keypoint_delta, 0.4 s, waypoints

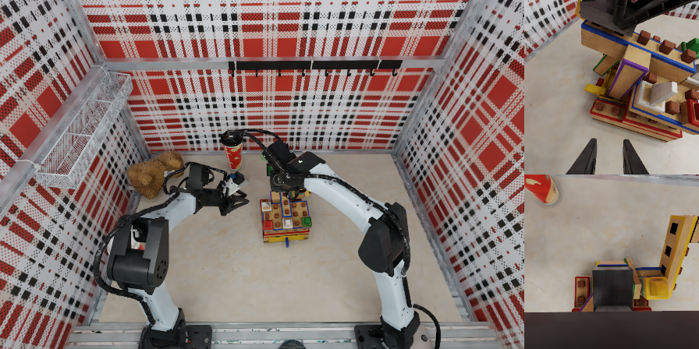R 69 706 551, -4 85 53, 100 -1 8, 32. L -65 753 519, 81 50 30, 35 0 -94, 24. Camera 899, 0 77 64, 100 1 0

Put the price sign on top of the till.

R502505499515500499487500497
